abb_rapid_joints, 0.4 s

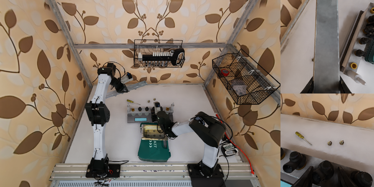R joints 46 109 43 46 27 8, 384 -24 103, 91 28 -31, 30 -95 2, 44. L joints -4 132 144 -85 30 56, 482 186 223, 22 -52 -82, -91 -42 3, 38. Camera -144 71 879, 67 1 -75, 0 -100 -1
T_ROB_R: MoveAbsJ [45.6,108.7,42.9,45.7,27.4,8.0], vmax, fine, tool0;
T_ROB_R: g_MoveTo 43.7;
T_ROB_L: MoveAbsJ [-4.2,132.0,144.0,-84.7,30.3,56.1], vmax, fine, tool0;
T_ROB_L: g_MoveTo 37.6;

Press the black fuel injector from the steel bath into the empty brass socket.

T_ROB_R: MoveAbsJ [49.1,110.3,47.5,39.1,42.4,14.8], vmax, fine, tool0;
T_ROB_R: g_MoveTo 44.3;
T_ROB_L: g_MoveTo 0.0;
